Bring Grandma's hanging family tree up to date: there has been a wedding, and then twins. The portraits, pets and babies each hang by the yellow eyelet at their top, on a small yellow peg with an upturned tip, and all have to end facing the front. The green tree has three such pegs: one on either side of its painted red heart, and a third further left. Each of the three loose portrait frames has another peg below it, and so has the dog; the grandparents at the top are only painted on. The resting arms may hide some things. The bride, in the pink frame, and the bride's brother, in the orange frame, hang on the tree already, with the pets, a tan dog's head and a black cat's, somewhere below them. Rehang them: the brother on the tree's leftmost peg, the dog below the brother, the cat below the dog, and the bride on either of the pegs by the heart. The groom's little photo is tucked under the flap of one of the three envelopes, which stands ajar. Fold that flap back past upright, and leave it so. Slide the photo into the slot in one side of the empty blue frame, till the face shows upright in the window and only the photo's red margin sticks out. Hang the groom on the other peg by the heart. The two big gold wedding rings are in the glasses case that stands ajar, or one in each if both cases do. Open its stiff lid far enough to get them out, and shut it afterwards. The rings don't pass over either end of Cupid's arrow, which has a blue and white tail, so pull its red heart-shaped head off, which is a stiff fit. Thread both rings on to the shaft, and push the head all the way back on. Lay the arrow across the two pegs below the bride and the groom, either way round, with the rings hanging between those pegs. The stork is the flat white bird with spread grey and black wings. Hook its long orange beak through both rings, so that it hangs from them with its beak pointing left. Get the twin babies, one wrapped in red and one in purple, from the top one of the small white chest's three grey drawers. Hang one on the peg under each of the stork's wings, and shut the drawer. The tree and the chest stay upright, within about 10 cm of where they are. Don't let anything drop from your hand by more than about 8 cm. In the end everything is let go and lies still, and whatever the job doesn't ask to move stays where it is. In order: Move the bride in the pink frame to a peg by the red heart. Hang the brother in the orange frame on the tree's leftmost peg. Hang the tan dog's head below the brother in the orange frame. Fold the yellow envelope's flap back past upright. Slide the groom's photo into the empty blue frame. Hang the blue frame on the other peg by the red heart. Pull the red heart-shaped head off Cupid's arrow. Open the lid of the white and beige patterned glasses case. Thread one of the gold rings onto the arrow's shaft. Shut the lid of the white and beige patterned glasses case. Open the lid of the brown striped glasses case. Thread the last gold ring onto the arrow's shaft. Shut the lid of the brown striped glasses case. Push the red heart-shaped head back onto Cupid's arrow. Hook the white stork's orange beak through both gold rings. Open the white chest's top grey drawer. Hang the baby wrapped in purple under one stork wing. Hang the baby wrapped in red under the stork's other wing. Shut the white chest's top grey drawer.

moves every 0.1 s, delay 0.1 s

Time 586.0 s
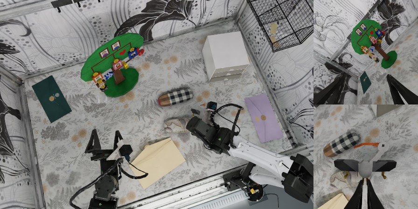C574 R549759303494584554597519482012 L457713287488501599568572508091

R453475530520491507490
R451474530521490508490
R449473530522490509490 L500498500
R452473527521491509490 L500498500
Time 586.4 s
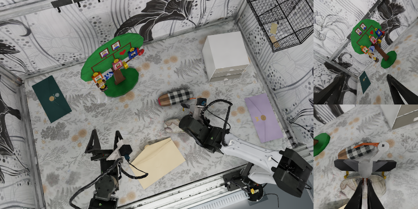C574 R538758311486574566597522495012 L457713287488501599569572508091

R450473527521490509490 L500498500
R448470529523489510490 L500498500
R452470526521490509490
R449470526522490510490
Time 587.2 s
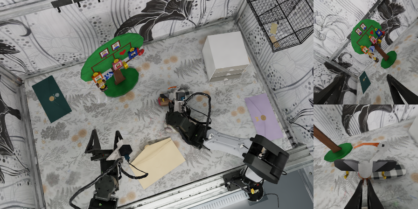C574 R517757325469551580595523522012 L457713287488501599569572508091

R454466522520490511490
R452468521521488512490
R451467521523486512490
R458469518520488512490
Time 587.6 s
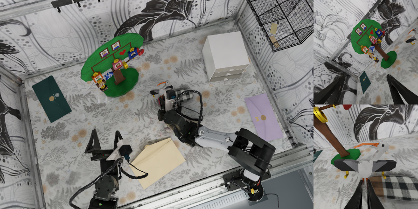C574 R506756331460538584592520534012 L457713287488501599569572508091

R458470520521487511490
R458467521522487512490
R461466518520488512490
R467470517516490511490
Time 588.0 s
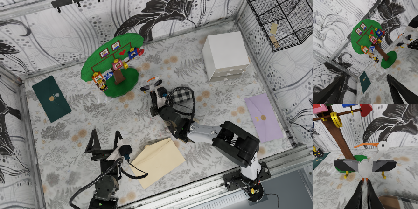C574 R497756336452526584588518545012 L457713287487501599569572508091

R472470514512492510490
R472470515511493510490
R476474514509494508490
R481480509507495507490
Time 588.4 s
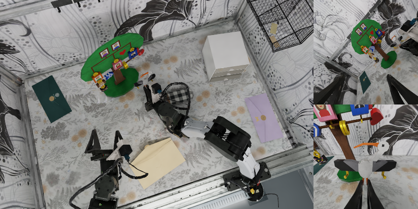C574 R489753343446515583584516552012 L457713287488501599569572508091

R484483508506496506490
R485483507505496506490
R485483507504496506490
R485483507504497506490
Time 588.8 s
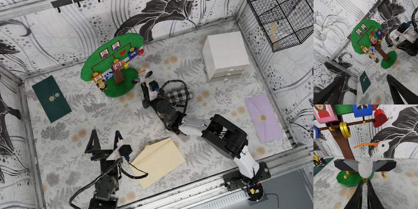C574 R487752345445513582583515553012 L457713287488501599569572508091

R486485508503497506490
R487489506503497505490
R490491504502497504490
R491492502502497503490
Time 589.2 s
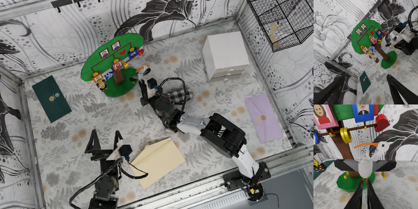C574 R485750348445511583583516554012 L457713287488501599569572508091

R491490500502497504490
R491489500502497504490
R492489500502497504490
R492489500502497504490
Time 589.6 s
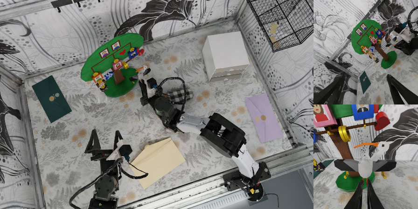C574 R485751348445512583583516553012 L457713287488501599569572508091

R492488500503497505490
R491488500503497505490
R492488500503497505490
R491488500503497505490
R491488500503497505490
R492488500503497505490
R491487500503497505490
R491487500503497505490
R491487500503497505490
R491487500503497505490
R491487500503497505490
R493488500503497505490
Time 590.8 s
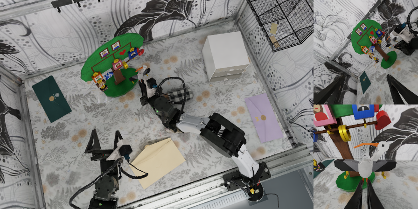C574 R484751348445512582583516554012 L457713287488501599569572508091

R495491499502498504490
R497494499501499503490
R498496500
R499497500
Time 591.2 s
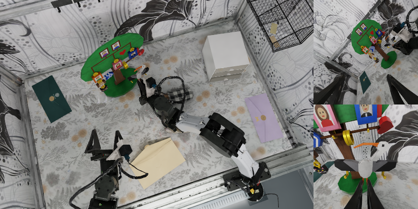C574 R483749348443509582582517555012 L457713287488501599569572508091

R499497500
R499497500
R499497500
R496496502
R494496504501500503490
R492496506501501503490
R495498504
R495498504
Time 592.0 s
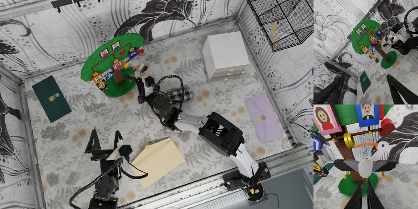C574 R481748349443507582581518556012 L457713287488501599569572508091

R495497503500501502490
R493497505
R495500503
R498503502
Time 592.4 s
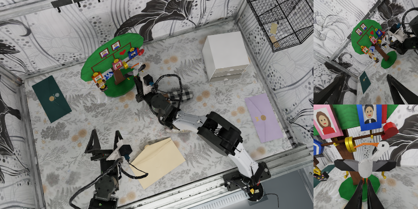C574 R479746351442505582581519556012 L457713287488501599569572508091

R500504500
R500504500
R500504500
R500504500
R500504500
R500504500
R500504500
R500504500
R500503500
hold
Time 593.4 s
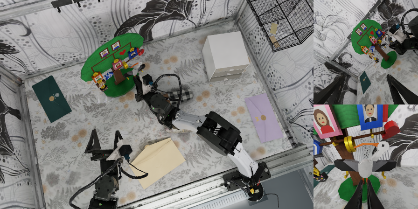C574 R479747351443505582581518555012 L457713287488501599569572508091

hold
hold
hold
hold
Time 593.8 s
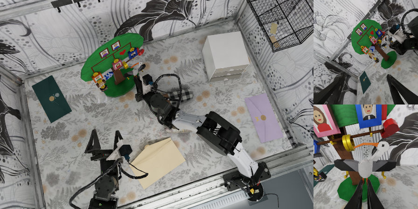C574 R479748351444506582582519555012 L457713287488501599569572508091

R498499503
R495499506
R495499506
R495502505
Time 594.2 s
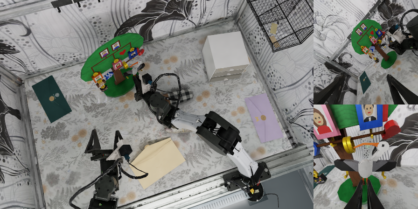C574 R478747352444505582581519555012 L457713287488501599569572508091

R496503506
R496503506
R496503507
R497503508
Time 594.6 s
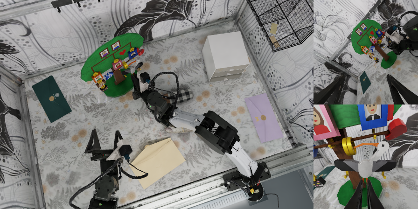C574 R476747353444505582581519555012 L457712287488501599569572508091

R497503508
R499503506
R500503504
R501502503
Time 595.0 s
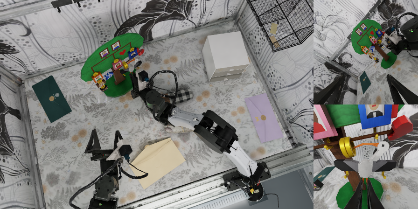C574 R475747355444505583582519554012 L457712287488501599569572508091

R501502503
R501501503
R501502503
R502502503
R502502502
R502501502
R502501502
R502502502
R501502502
R502501502
R502502502
R502502502
R502502502
R502502502
R502502502
R502501502
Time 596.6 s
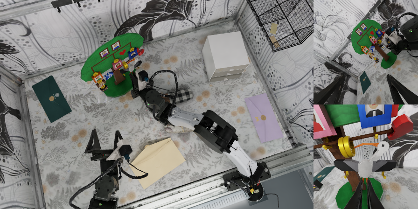C574 R475747355444506583582519554012 L457712287488501599569572508091

R501502501
hold
R499502499
R499502499
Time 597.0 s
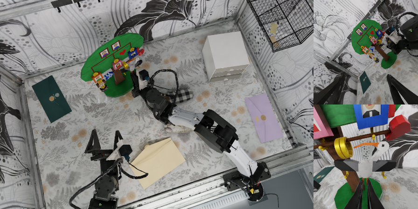C574 R475747356444506583582519554012 L457712287488501599569572508091

R499501499
R499501499
hold
R499502499
R499501499
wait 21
R498500496
R496499493
R494499491501500499490
R494499491
R493500490502499497490
R494500491502499496490
R496501493503499496490
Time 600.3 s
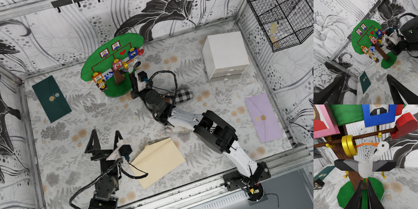C574 R474747354443506582581519555012 L457712287488501599569572508091

R497501495503499495490
R497500495503499495490
R497501495503499495490
R497501495503499495490
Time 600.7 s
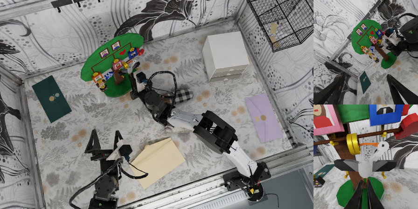C574 R473747354442506582581515556012 L457712287488501599569572508091

R497501495503499495490
R497501495503499495490
R497501494503499495490
R497501494503500495490
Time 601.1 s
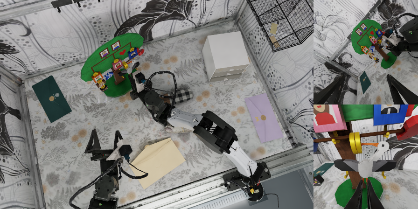C574 R473748354442507581582511557012 L457712287488501599569572508091

R497501494503500495490
R498502495502500495490
R499502496502501496490
R500502497502501496490
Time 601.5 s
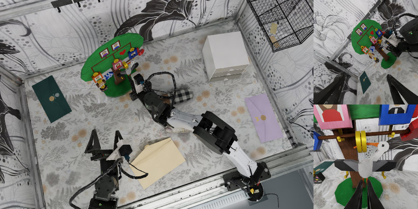C574 R473748353442507581581507558012 L457712287488501599569572508091

R500501498502502496490
R501502498502502496490
R501502498501502496490
R500502497501502497490
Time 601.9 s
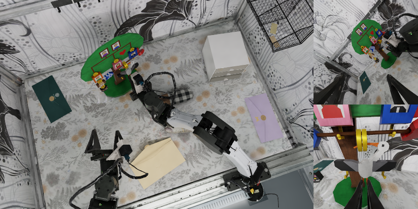C574 R473748353443508582582504557012 L457712287488501599569572508091

R500501497501501497490
R499500497
R499500497
R499499497
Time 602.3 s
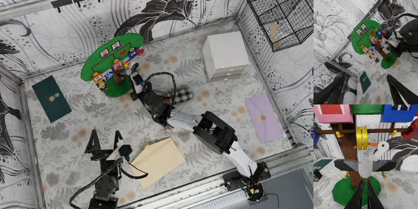C574 R473749353443509582582503557012 L457712287488501599569572508091

R499499497
R499499497
R499499497
R499499497
R499499497
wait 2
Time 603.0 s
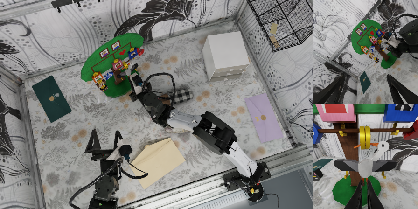C574 R473749352443509582582501557012 L457712287488501599569572508091

R501499501
R502499501
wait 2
R501499500500500501525
R501499500500500501525
